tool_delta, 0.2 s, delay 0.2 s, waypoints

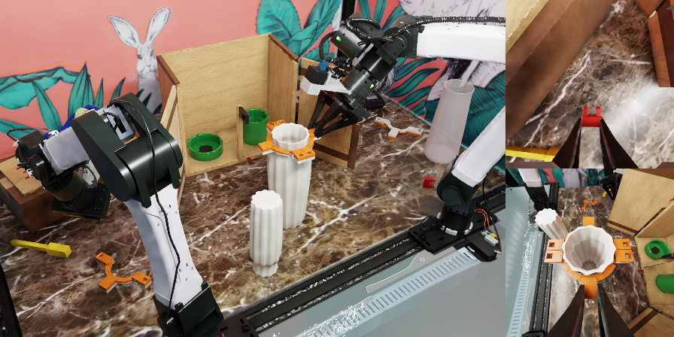R 130 582 863, -65 70 -30, -42 0 91, 19. L -320 740 794, 9 87 48, 99 -1 -17, 25. Camera 797, 0 62 78, 100 0 0

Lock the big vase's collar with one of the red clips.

R501499500501501500488 L512512461502494515489
